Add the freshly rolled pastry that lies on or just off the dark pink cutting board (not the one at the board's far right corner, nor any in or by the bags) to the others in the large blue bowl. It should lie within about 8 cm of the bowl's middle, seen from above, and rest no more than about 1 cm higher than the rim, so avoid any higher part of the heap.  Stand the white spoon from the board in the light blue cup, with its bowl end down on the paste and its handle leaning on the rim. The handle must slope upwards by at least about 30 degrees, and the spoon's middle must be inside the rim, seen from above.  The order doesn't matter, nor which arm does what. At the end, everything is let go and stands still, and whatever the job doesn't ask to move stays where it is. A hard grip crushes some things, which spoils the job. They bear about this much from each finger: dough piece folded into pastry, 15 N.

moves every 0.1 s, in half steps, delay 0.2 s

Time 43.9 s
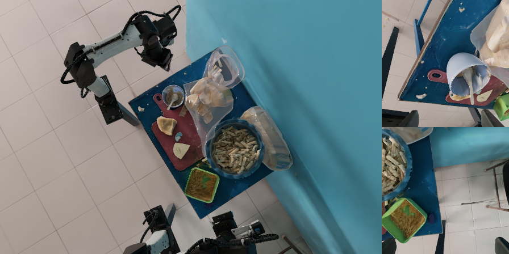C583 R538766198542588521541502409094 L470804345519594470587470461060

hold
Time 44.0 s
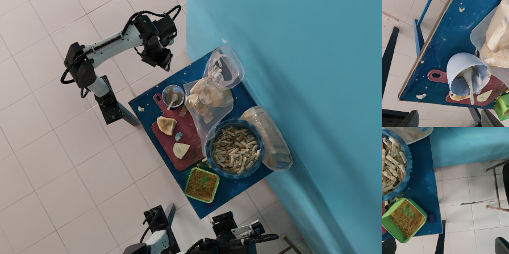C583 R538766198542588521541502409094 L470804345519594470587470461060

done
